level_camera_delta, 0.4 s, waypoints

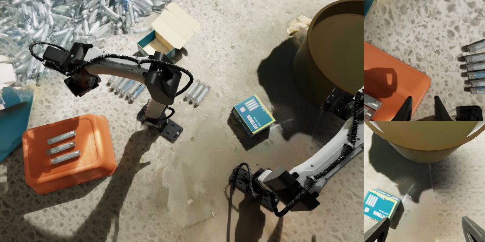R 482 675 267, 30 87 40, 82 -2 -57, 94. L -356 809 400, -31 95 7, 72 18 67, 30. Camera 983, 0 95 33, 100 0 0

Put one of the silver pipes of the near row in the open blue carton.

R500500500 L530510580490574519499
